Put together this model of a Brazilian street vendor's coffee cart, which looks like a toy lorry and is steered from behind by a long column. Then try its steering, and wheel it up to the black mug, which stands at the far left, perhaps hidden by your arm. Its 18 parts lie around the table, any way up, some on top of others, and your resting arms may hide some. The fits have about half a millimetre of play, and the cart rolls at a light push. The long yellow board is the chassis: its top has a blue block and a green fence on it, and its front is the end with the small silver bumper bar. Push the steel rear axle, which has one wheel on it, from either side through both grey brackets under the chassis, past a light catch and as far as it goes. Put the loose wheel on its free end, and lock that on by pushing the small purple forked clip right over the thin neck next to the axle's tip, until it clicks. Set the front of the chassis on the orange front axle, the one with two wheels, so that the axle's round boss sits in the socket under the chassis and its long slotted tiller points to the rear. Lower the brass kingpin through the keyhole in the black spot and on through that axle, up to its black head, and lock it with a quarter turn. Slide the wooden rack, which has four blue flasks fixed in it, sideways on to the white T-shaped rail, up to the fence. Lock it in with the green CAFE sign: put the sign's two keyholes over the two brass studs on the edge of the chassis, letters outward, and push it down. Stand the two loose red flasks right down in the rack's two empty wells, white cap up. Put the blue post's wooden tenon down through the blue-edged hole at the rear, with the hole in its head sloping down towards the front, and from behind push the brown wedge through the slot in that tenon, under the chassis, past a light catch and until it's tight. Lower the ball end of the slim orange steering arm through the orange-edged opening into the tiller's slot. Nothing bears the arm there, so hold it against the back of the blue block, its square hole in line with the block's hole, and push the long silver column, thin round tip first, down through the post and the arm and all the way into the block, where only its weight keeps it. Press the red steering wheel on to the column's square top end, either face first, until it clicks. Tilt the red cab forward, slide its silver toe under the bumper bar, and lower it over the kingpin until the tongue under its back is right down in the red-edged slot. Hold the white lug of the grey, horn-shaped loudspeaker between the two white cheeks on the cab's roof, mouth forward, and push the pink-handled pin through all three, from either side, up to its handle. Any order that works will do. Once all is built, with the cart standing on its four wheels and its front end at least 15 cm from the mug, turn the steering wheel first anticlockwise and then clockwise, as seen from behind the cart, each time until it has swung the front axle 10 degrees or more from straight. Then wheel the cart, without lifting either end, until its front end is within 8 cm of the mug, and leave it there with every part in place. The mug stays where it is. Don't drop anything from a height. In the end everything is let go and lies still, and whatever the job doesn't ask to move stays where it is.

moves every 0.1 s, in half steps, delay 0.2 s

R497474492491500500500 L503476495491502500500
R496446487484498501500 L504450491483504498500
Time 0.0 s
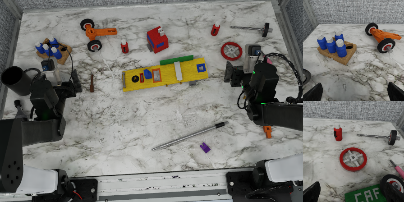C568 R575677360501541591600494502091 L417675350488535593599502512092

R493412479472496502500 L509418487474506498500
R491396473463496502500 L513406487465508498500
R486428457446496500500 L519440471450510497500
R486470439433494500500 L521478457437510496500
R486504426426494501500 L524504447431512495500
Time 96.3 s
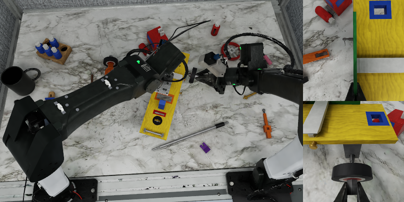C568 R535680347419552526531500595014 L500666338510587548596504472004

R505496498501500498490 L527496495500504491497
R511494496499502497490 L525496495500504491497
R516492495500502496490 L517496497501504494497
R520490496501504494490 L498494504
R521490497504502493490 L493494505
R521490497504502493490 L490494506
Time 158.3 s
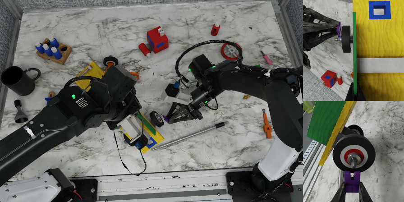C568 R508679307424547456472538588020 L485658308536588529423546456004

hold
hold
hold
hold
hold
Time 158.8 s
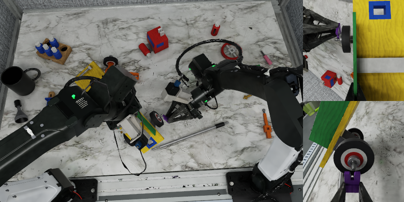C568 R508679307423545455471538588020 L485658308536588529423546456004

L500504500
L500510500
L500514500
L500518500
L500522500
L498526499
L498524499
L498520499
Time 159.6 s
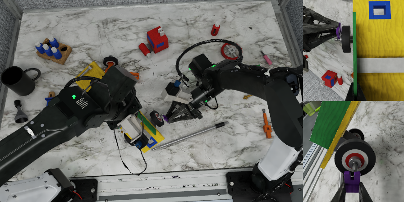C568 R508679307423545455471538588020 L485659308537588530423547456004

L501516498
L499516497
L499516497
L497518496
L499514497
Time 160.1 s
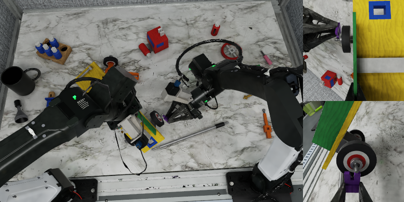C568 R508679307423545455471538588020 L485660308537588530423547456004

L499508497
L499506497
L499506497
L499504497
L497504496
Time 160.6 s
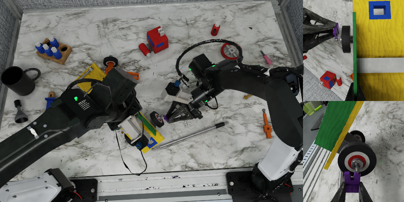C568 R509679307423546455472538588020 L485661308537588530423547456004

L497504496
L497504496
L497504496
L497504496
L499502497
L499502497
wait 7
R497500501
R493504501
R490504502
R488506505
R487508504
R485510504
R482502505
R482496505
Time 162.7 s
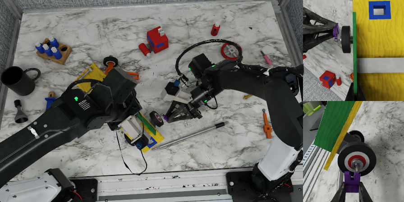C568 R508679307423546456472539588020 L485661308536588531423547456004

R484494505
R480490508
R478486509
R479486507505498503490
R476482508504498504490
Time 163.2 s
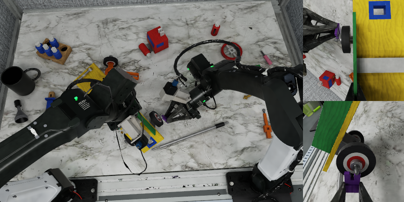C568 R507680307424547455474541588020 L484661308536588530424546455004

R476476508505498507490
R475476510505498507490 L504500497
R473470509506498510490 L504500497
R471466510508498511490 L504500497
R471466510508496511490 L504500497
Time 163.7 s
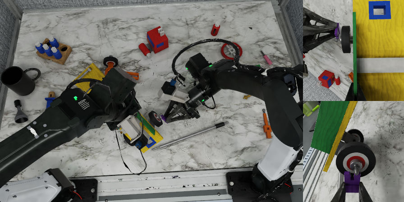C568 R507680307425549455476543587020 L484661308535589530423546455004

R468462511509496513490 L505500498
R465456512508496515490 L505500498
R465456512509496518490 L506502496
R462452513509496518490 L506502496
R459446511510496521490 L509500496
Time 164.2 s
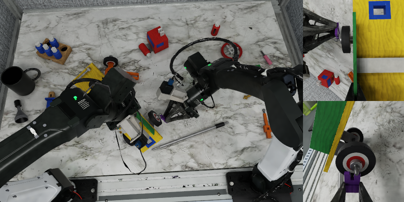C568 R506680307427551455478544587020 L483661309535589531423546455004

R459446511509496522490 L509500496
R456442512511494523490 L509502496
R455438513510494525490 L509500496
R455436513512494526490 L511500496
R456438512510494529490 L512500495498504495497
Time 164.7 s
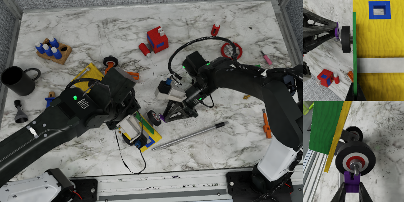C568 R506680308428553455480546587020 L483661309534589531423545454004

R456438512509494531490 L512502495498504495497
R456438512509494531490 L512502495498504495497
R456438512509494531490 L513502493498504495497
R456438512511494532490 L513502493498504495497
R456438512511494532490 L513502493498504495497
R456438512511494532490 L513502493498504495497
